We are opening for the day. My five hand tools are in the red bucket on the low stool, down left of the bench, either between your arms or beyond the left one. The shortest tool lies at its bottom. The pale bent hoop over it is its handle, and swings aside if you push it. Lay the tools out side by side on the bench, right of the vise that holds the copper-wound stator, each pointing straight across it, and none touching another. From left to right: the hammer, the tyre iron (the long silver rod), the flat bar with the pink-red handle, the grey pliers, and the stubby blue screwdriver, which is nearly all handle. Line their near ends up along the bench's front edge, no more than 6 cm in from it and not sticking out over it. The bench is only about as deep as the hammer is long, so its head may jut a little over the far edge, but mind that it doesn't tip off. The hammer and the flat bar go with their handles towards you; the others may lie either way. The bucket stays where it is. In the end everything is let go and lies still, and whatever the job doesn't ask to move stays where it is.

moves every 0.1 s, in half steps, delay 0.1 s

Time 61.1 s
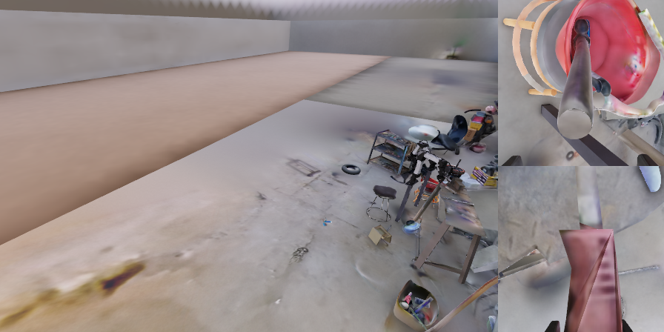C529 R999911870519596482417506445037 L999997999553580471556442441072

R538528294458444462490
R530538306458444462490
R522544313457446464490
R518556331456450466490
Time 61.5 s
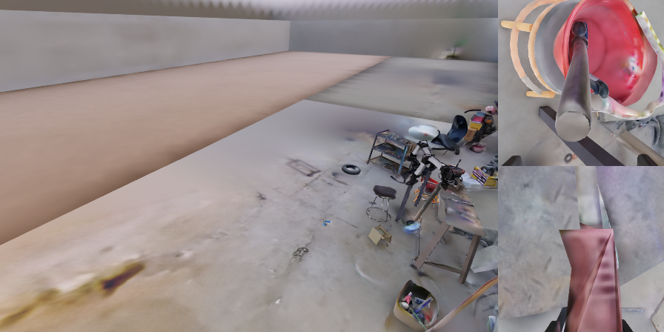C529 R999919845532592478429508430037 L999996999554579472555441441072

R516562344455454468490
R520564374461460470490
R521562395464466474490
R524552421469474476490
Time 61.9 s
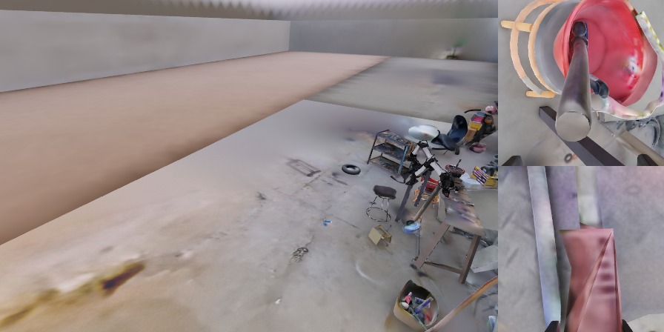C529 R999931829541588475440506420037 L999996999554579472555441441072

R526546440473480478490
R527544453477484478490
R523550465483486481490
R521548466484486482490
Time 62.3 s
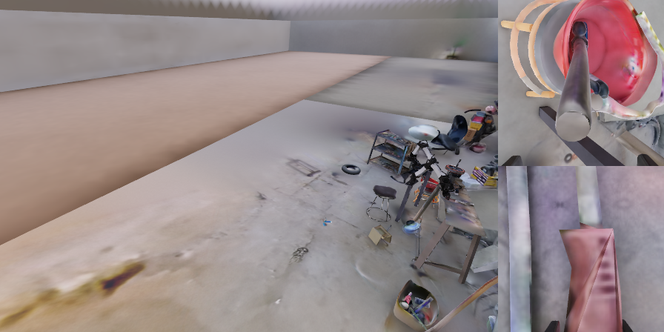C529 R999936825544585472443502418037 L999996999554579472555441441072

R521544466486488482490
R520534467486488482490
R521530470489488481490
R519526474489488481490
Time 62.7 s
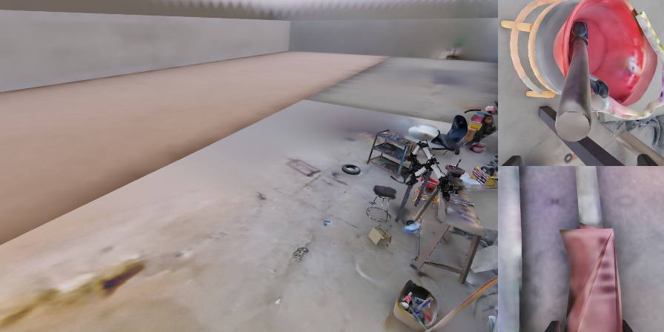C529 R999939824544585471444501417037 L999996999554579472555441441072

R519526474489488481490
R521524475489488481490
R520526476489488481490
R517522477490490484490
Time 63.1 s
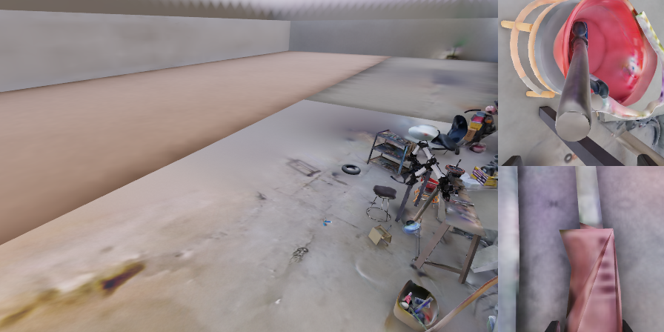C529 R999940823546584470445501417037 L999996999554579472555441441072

R515510483491492487490
R513506486493494492490
R511508490496496494490
R507508494
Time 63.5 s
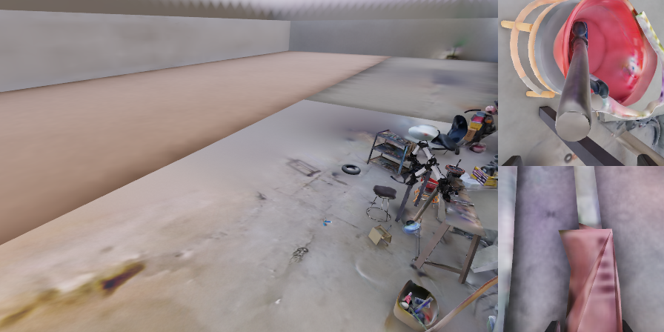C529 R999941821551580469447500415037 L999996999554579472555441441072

R504508500
R501508503
R499508502
R498508504
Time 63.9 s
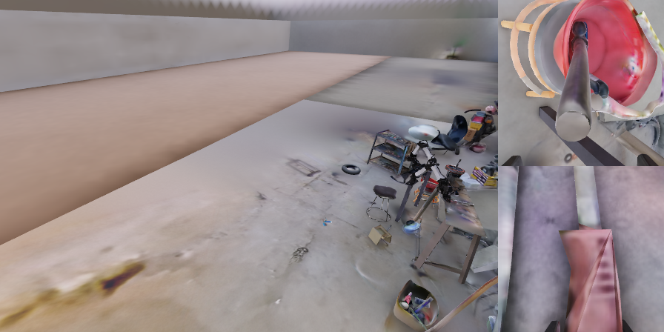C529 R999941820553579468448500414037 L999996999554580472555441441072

R498508504
R496508503
R496506503
R497506501
R499506502
R499506502
R497506501 L507514499497500501500
R497506501 L512526497494500499500
R496506503 L520540494
R497506501 L528544493
R497506501 L534544494
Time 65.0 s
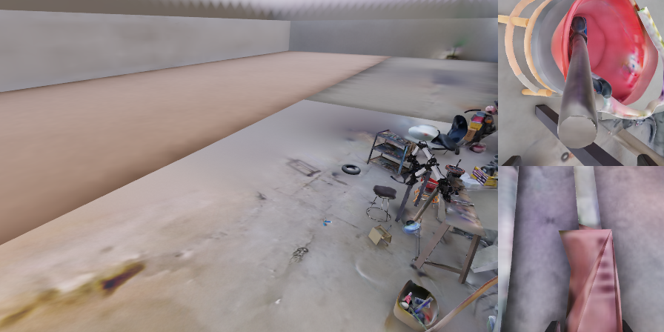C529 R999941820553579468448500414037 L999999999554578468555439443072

R497506501 L537544502
R496506503 L531532506506496501500
R497506501 L529528505504496500500
R499506502 L528524502505494498500
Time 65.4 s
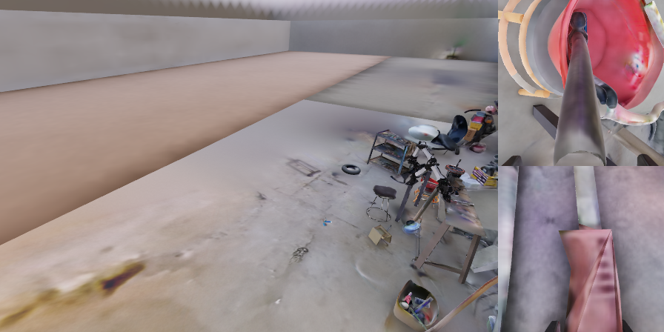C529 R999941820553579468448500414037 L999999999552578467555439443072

R499506502 L529524500505496498500
R496506503 L529522500504496495500
R496506503 L528520502504496495500
R497506501 L526518501504496495500
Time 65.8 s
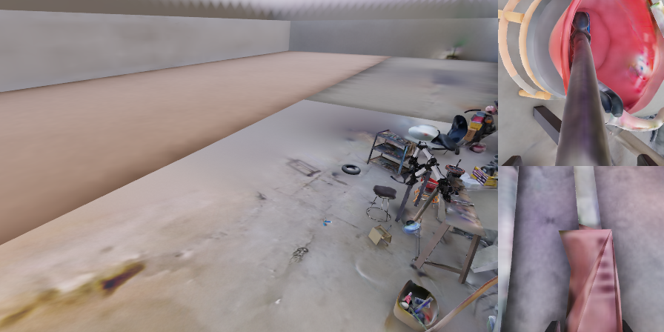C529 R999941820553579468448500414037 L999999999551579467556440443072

R499506502 L524512505506496496500
R496506503 L524512505506496496500
R496506503 L525512503504496495500
R496506503 L523510502504496495500
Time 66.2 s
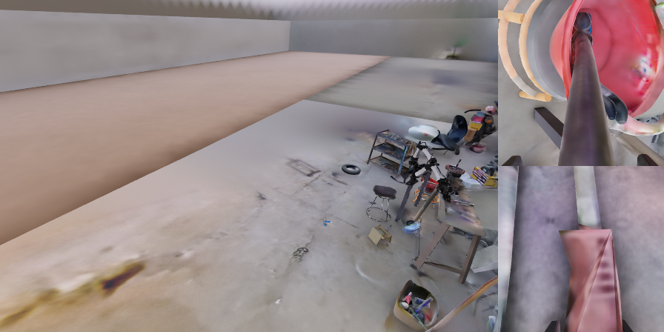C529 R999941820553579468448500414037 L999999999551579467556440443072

R499506502 L521508501503496495500
R499506502 L520504505504496495500
R496506503 L520502505504496495500
R496506503 L520502505505496494500
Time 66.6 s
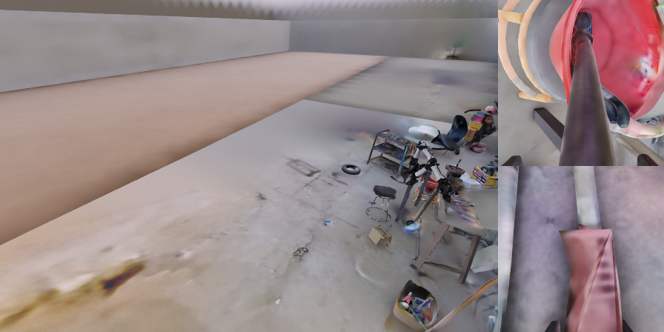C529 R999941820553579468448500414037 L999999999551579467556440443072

R496508503 L518500504503496495500
R499506502 L516500503503496495500
R496506503 L511500505
R496506503 L505500503
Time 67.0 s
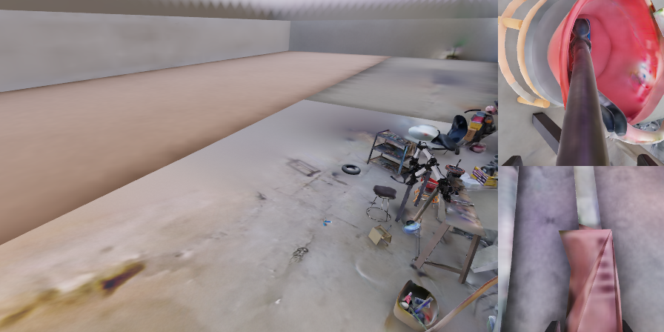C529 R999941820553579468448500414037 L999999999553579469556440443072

R497506501
R499506502
R497506501
R497506501
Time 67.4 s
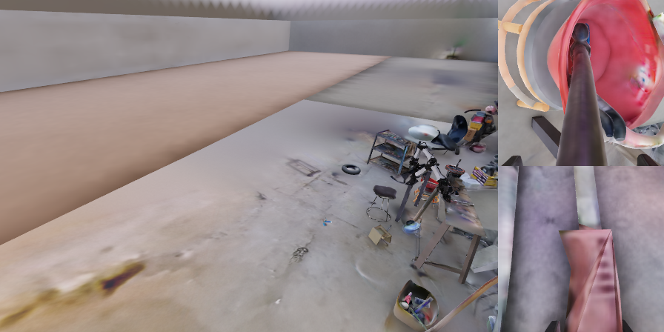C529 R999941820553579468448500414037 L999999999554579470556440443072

R496502503
R496496503
R496496503502500501534 L499500497500500500460
R499498502504500502534 L498500499500500500460
R499496502502500501529 L498500499500500500460
R496494505 L499500502500500500467
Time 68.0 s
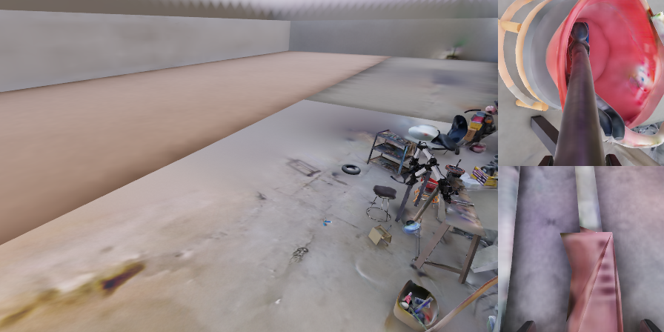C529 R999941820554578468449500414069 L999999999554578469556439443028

R493494506 L498500504502500501477
R493494506503502504500 L496500503501502503479
R493494506 L496500503501502503479
R495494506 L496500503501500503479
R496494505
R496494503
R496466500495502502500 L508494502501502507490
R496438498488502501500 L520488500503504512490
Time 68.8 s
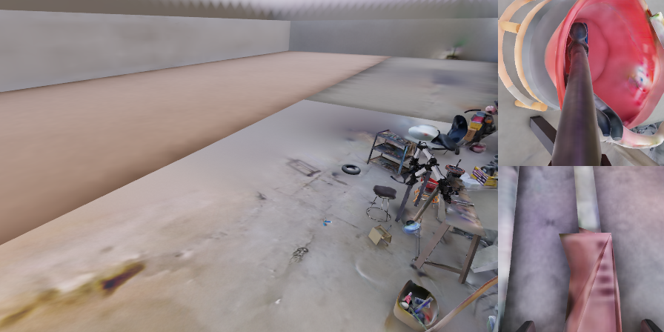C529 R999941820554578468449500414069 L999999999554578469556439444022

R497412496482502500500 L536478499504506520490
R498386495476502500500 L547470500508506526490
R503356495466500497500 L556464489511506532490
R506334492459498494500 L562462481512502535490
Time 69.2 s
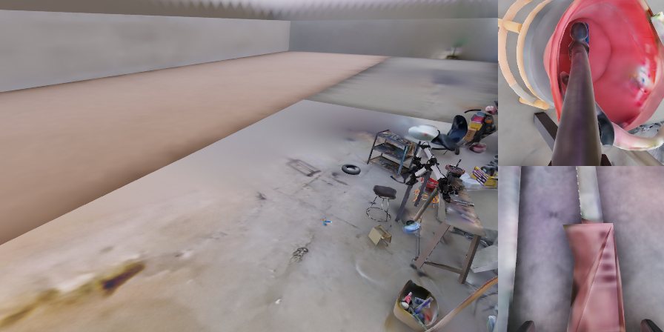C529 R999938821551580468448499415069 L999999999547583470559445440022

R514330527450486503500 L565460466519498535490
R523342564447474515500 L566462458520494536490
R533386613448458531500 L567464452524490533490
R547422639450444540500 L568466450527486533490
